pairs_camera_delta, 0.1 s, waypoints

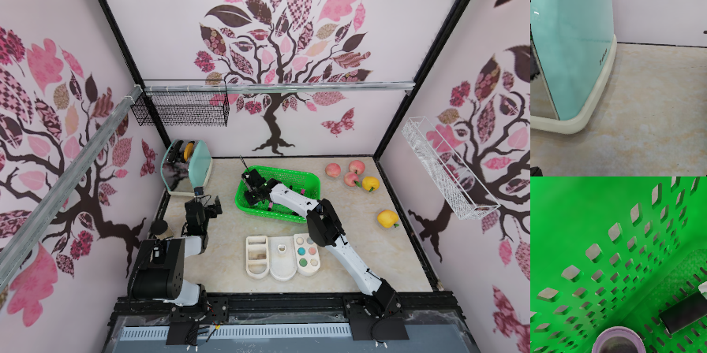R -64 98 1043, -32 20 93, 81 -46 38, 37. L -255 100 925, -10 -51 85, 99 -9 6, 94. Camera 887, -1 -64 -76

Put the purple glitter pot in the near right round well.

R: position x=+1 y=+1 z=+0 rotation rx=-0.1 ry=+0.1 rz=-0.1 grip=-1 | L: position x=+0 y=+0 z=+0
